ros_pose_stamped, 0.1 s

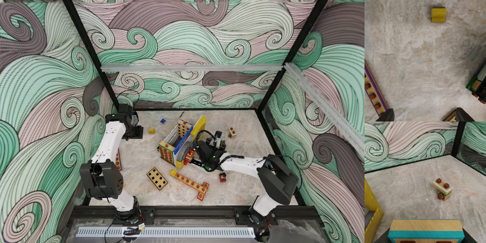R 354 -148 153, 84 -47 -28, -47 -88 4, 63. L 360 326 190, 33 0 -94, 0 -100 0, 63. Camera -116 52 876, 65 1 -76, 0 -100 -1
right_pose: {position: {x: 0.3535, y: -0.1475, z: 0.1526}, orientation: {x: 0.777, y: -0.183, z: 0.579, w: 0.163}}
right_gripper: {position: 0.0629}
left_pose: {position: {x: 0.3602, y: 0.3259, z: 0.1899}, orientation: {x: -0.986, y: 0.000, z: -0.168, w: 0.002}}
left_gripper: {position: 0.0635}

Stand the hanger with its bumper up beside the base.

right_pose: {position: {x: 0.3527, y: -0.1483, z: 0.1559}, orientation: {x: 0.759, y: -0.203, z: 0.599, w: 0.158}}
right_gripper: {position: 0.0224}
left_pose: {position: {x: 0.3601, y: 0.3256, z: 0.1896}, orientation: {x: -0.986, y: 0.000, z: -0.168, w: 0.002}}
left_gripper: {position: 0.0648}
